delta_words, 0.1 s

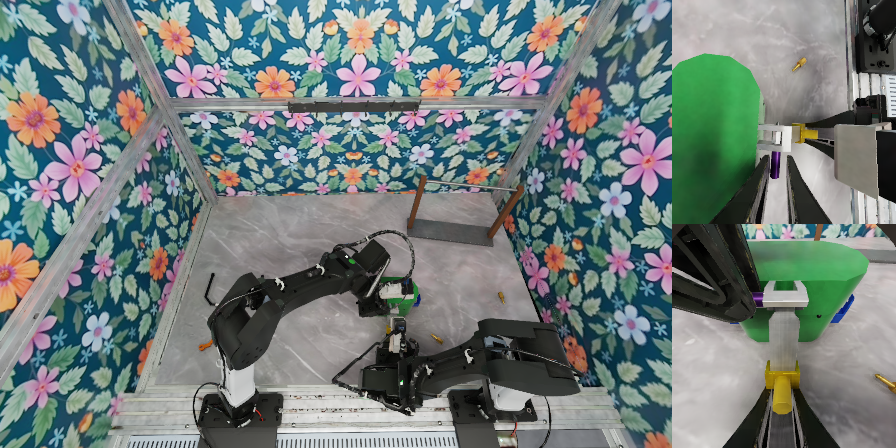R 148 854 280, 1 55 84, 100 1 -2, 20. L 124 784 333, 52 85 -10, -1 -11 -99, 18. Camera 888, -1 78 63, 100 1 0

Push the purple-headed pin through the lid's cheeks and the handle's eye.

R right 4 down 1 near 1 tipright 1 close 2 L left 3 up 3 near 2 tipaway 0 close 1
